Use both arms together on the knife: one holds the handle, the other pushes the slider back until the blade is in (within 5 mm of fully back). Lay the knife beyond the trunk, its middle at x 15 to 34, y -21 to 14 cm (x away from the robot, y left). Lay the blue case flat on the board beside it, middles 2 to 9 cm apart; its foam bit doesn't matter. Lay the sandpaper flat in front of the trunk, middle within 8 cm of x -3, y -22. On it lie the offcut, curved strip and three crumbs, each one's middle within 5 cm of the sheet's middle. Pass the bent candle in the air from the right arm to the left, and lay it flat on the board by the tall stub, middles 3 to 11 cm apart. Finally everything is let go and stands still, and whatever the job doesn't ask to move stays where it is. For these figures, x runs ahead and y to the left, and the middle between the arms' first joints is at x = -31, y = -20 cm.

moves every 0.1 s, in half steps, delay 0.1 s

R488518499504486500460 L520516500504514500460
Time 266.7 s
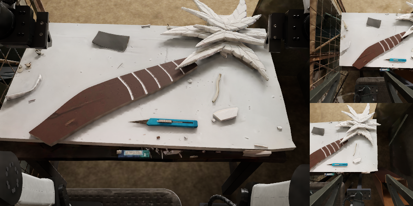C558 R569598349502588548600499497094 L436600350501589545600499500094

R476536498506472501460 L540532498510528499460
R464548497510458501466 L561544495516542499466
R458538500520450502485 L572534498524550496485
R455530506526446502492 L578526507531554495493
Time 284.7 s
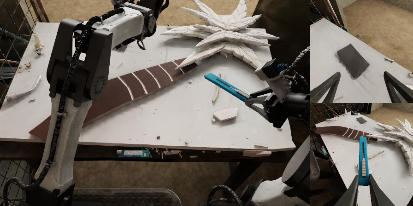C558 R562643347438559552565502576023 L476657423459567562580494559094

L430512502493460515500
L440514497495470516500
L444514493496478518500
L450514500498482518500
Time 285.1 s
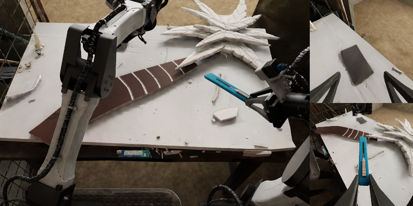C558 R562643347438559552565502576023 L472660424451569553571496571094

L453514506503484516500
L455510510503484516500
L455508512505484516500
L455508512505486516500
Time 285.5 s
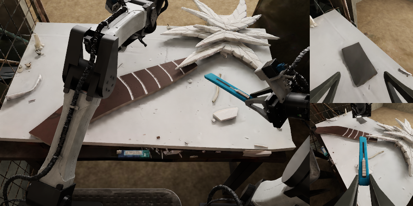C558 R562643347438559552565502576023 L472663424449570550569498573094

L453504508505486516500
L455498508505488516500
L455496508505488516500
L457496508503490516500
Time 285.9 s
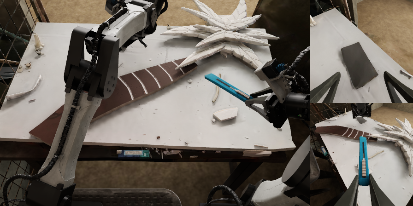C558 R562643346438559552565502576023 L471665424448570549568498574094

L457496508503490516500
L457496508503490516500
L461496507503490514500
L474492504503494512500
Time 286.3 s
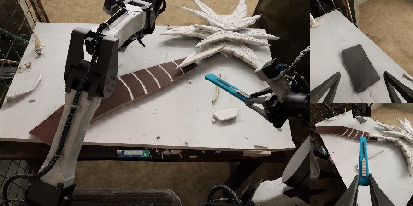C558 R562643346439560552565502576023 L469665425446568548566499575094

L486490501501496508500
L498490500
L502494500
L504500498
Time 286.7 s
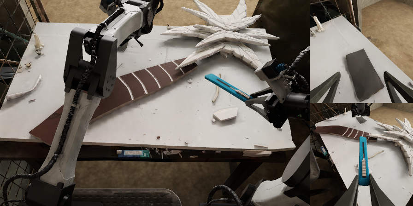C558 R562643346439560552565502576023 L465664426441565548564501577094

L504506498
L504506498
L504504500
L504504500
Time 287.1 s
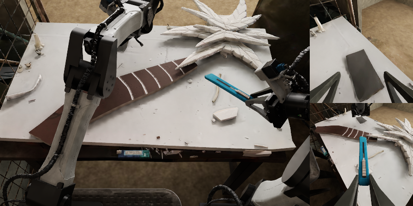C558 R562643346439560552565502576023 L465664426441565548564501577094

hold
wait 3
L495510508
L487522515502498500500
L489522513
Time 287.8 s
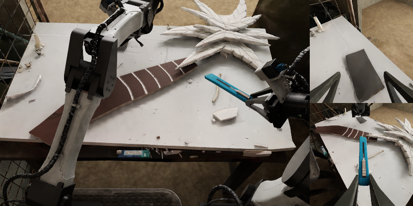C558 R562643346439560552565502576023 L465664426441565547564501577094

L491528509
L491522507
L493514509
L493520505
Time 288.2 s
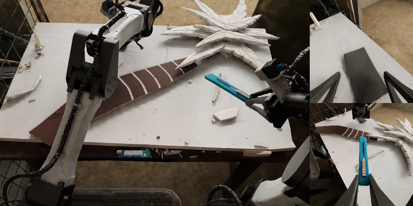C558 R562643346439560552565502576023 L465668426441565547563502577094

L494526501
L494526499
L494522499
L494520501
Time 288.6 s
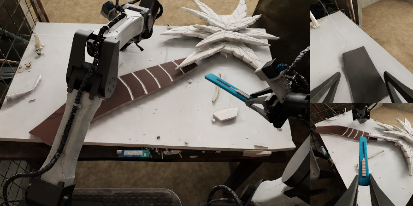C558 R562643346439560552565502576023 L465670426441565547563502577094

L494522499
L496518502
L496516502
L494518499
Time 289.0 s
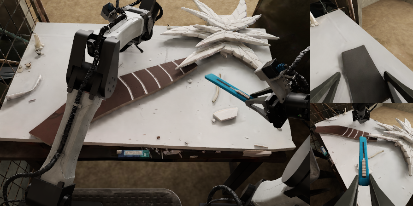C558 R562643346439560552565502576023 L465671426441565547563502577094

L494518497
L494514497
L494512497
L494512495
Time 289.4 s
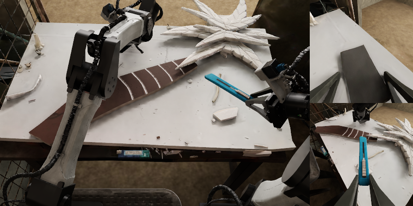C558 R562643346439560552565502576023 L465672426441565548563501578094

L494512495
L496512496
L499512494494502495500
L501512494494502495500
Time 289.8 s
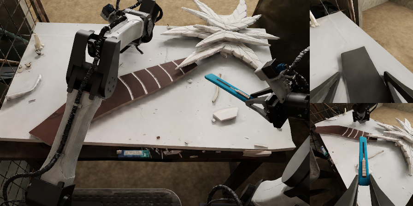C558 R562643346439560552565502576023 L464672427439562549562501578094

L501512494494502495500
L501512494492502495500
L503512494494502495500
L503512494495502493500
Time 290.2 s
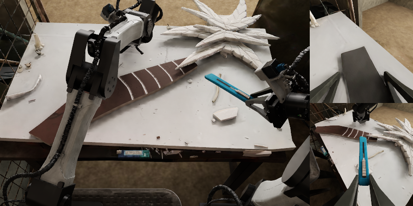C558 R562643346439560552565502576023 L464672427439562549563501578094

L500510496494502495500
L500508496494502495500
L500508496494502495500
L500508496496502496500
L500510496494502495500
L500508496496500496500
L500508496
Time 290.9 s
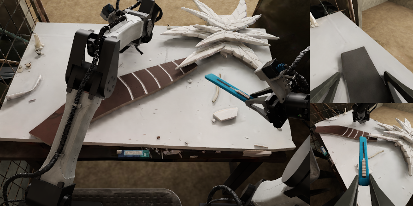C558 R562643346439560552565502576023 L464672427439562549563501578094

L500508496
L500508496
L500508496
L500506496496500496460
L500504496496500496460
L503508494494502495460
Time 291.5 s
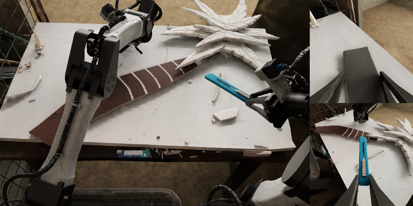C558 R562643346439560552565502576023 L463672427439563549562499578066

L509508493494504499460
L513510493494504499460
L517508493494504501473
L512502497494506499490
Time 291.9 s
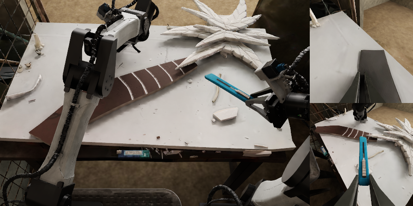C558 R562643346439560552565502576023 L462672427439563548561499579005

L506492499496506500500
L506472499496506500500
L506454499496506500500
L504422498
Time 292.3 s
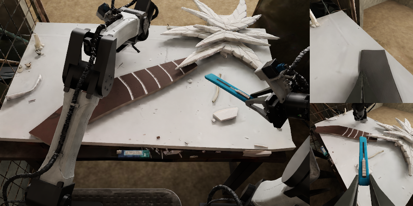C558 R562643346439560552565502576023 L462672427440564547562499579000

L506390499
L506370501501502506500
L503352508509500509500
L499382508511500509500
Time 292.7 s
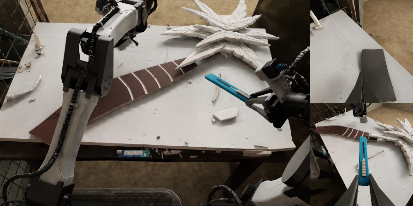C558 R562643346439560552565502576023 L463664426444570545563501577000

L496432500507500513500
L495474493501500514500
L496472500503500512500
L497462506509500513500
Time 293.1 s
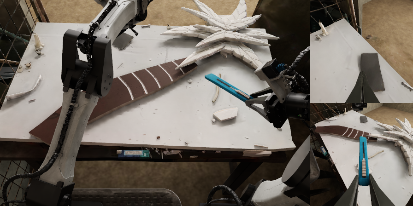C558 R562643346439560552565502576023 L463657426444570545563501577000

L499460510511500511500
L499460512513498511500
L495462510511498511500
L493466509511496509500
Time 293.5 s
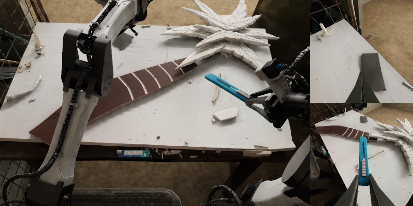C558 R562643346439560552565502576023 L462656426444569545564502577000

L496480504505498507500
L498490502
hold
hold
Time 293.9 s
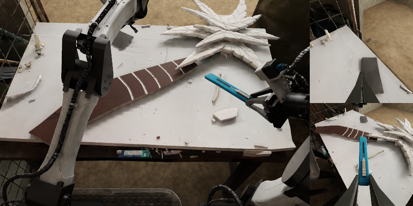C558 R562643346439560552565502576023 L461652427441566547563501578000

hold
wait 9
L510514503502502502540
L518524506502502504540
L525536510503504506540
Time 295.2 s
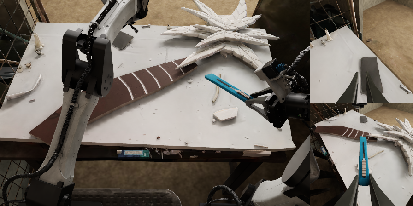C558 R562643346439560552565501576023 L462652427441565547563501578028

L527546512505504508540
L525558516505502508540
L521568516505502510527
L519568516505502510511
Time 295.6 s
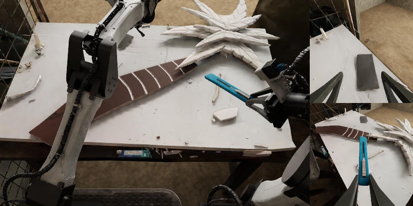C558 R562643346439560552565501576023 L467655428441563550565501576087

L519562516507502511500
L513556517507500509500
L505558516505498507500
L497558512
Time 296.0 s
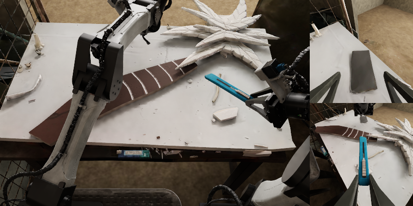C558 R562643346439560552565501576023 L471662429440560553567502574094

L493552509
L493534507
L492530505
L490536501
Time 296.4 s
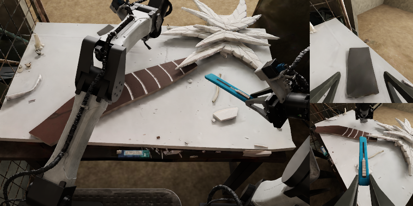C558 R562643346439560552565501576023 L471667430440560553567502574094

L492528501
L492522503
L492522503
L492526501
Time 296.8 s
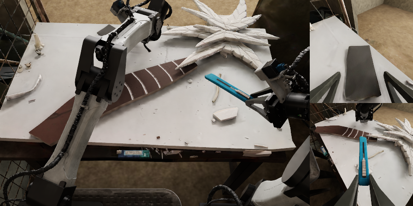C558 R562643346439560552565501576023 L471670430440560553567502574094

L490526499
L490528497
L490528497
L490522499
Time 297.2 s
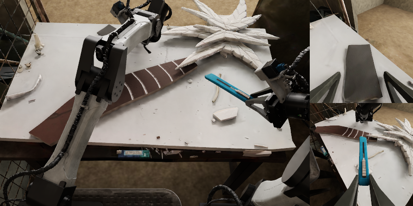C558 R562643346439560552565501576023 L471671430439560553567502574094

L492516501
L492516499
L492514499
L492514499
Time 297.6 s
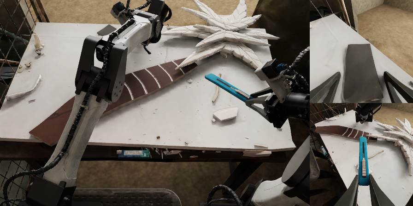C558 R562643346439560552565501576023 L471672430439559553567501575094

L492514497
L492514495
L494514495
L499512494494502497500
